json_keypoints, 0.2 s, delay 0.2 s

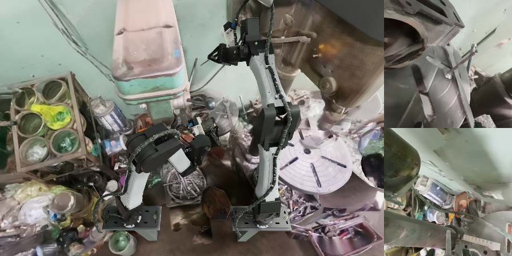R 528 -69 261, 51 69 -51, 43 -72 -55, 22. L 351 -74 22, 89 -39 -22, -16 -74 65, 39. Camera -184 -11 817, 56 3 -83, 1 -100 -3
{"right": {"points": [467.4, -152.5, 322.5, 519.3, -54.2, 272.8, 537.1, -84.0, 249.9]}, "left": {"points": [243.9, -26.7, 48.5, 346.3, -95.6, 41.2, 355.9, -51.7, 2.5]}}

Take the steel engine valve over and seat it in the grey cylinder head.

{"right": {"points": [471.7, -137.9, 277.0, 507.4, -54.9, 197.4, 515.7, -70.2, 187.6]}, "left": {"points": [250.4, -58.6, 66.6, 356.1, -120.1, 44.0, 364.1, -61.5, 16.3]}}
